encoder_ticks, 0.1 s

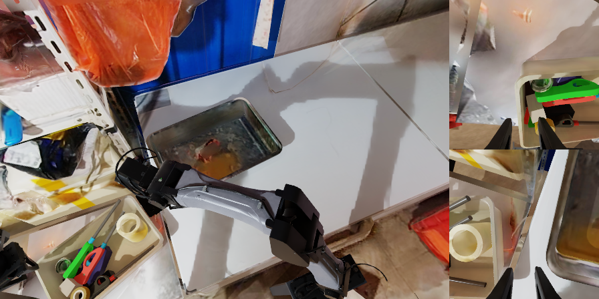R joints 47 124 113 -56 7 27, 361 130 115, 34 19 -92, 33 -94 -7, 26. L joints 42 125 112 -84 5 23, 300 486 91, -4 -13 -99, 33 -94 11, 30. Camera 68 47 796, 47 -18 -86, -36 -93 0
2587,3457,3329,1406,2132,2356,26,2527,3465,3321,1097,2104,2311,30

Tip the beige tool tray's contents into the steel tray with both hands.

2603,3527,3408,1413,2122,2372,26,2539,3499,3352,1053,2093,2311,30
